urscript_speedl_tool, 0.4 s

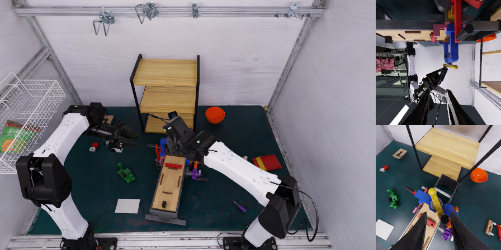R -39 625 467, -23 70 68, 93 -5 36, 44. L -200 615 456, 92 39 -6, 8 -5 100, 31. Camera 873, 0 75 66, 100 0 0

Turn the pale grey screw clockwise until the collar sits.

speedl(in_tool([-0.006, -0.007, -0.097, 0.01, 0.00, 0.00]), a=5) # right
rq_move(130) # right
speedl(in_tool([0.000, 0.000, 0.000, 0.00, 0.00, 0.00]), a=5) # left
rq_move(167) # left
